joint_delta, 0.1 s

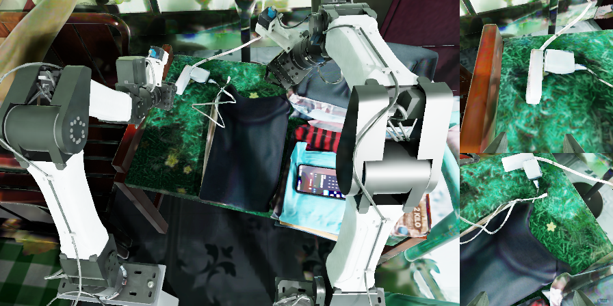R joints 7 112 96 -47 -25 -44, 463 -94 249, 37 48 -80, 82 -57 4, 70. L joints 1 118 57 23 8 9, 507 206 112, 79 -12 -61, -19 -98 -5, 47. Camera -67 -70 794, 48 10 -87, 11 -99 -5

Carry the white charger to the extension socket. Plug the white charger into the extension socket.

R500500500500500500501 L506473498530491505501
